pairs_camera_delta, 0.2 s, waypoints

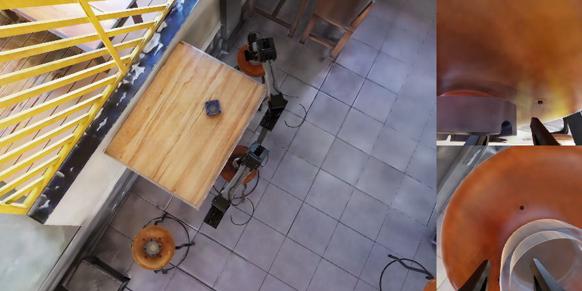R 223 -604 2259, -4 -1 100, 98 -17 4, 46. L 132 153 2070, -40 34 85, 31 93 -22, 46. Camera 1789, 0 -24 -97

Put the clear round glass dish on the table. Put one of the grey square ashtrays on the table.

R: position x=+0 y=+4 z=+0 rotation rx=-0.7 ry=-0.2 rz=+0.0 grip=-1 | L: position x=+0 y=+0 z=+0 rotation rx=-0.4 ry=+0.1 rz=+0.0 grip=-1
